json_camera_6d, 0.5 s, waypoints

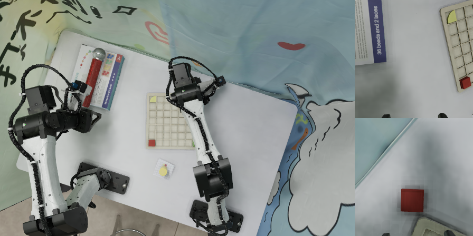R 90 -97 988, 37 -16 91, 42 91 -1, 43. L -275 -12 863, 41 -16 90, 89 28 -36, 39. Camera 1034, 0 -4 -100
{"right": {"position": [0.090, -0.097, 0.988], "rotation": [0.828, -0.387, -0.406, 0.418, 0.908, -0.015], "gripper": 0.043}, "left": {"position": [-0.275, -0.012, 0.863], "rotation": [0.197, -0.947, -0.253, 0.892, 0.280, -0.355], "gripper": 0.039}}

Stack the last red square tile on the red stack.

{"right": {"position": [0.100, -0.112, 1.007], "rotation": [0.828, -0.332, -0.451, 0.374, 0.927, 0.004], "gripper": 0.044}, "left": {"position": [-0.275, -0.011, 0.863], "rotation": [0.199, -0.947, -0.252, 0.891, 0.282, -0.356], "gripper": 0.039}}
